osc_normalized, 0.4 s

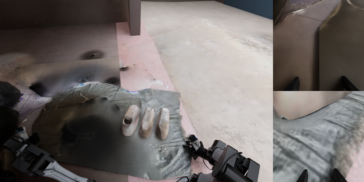R 234 -291 23, 65 48 -59, 61 -79 2, 38. L 346 803 1, 74 42 -53, 49 -87 1, 60. Camera -48 53 856, 69 -3 -72, -4 -100 0

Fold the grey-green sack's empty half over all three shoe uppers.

[-0.011, -0.005, -0.017, -0.001, 0.000, 0.008, 0.20, 0.023, -0.040, 0.008, 0.016, -0.002, -0.001, 1.00]
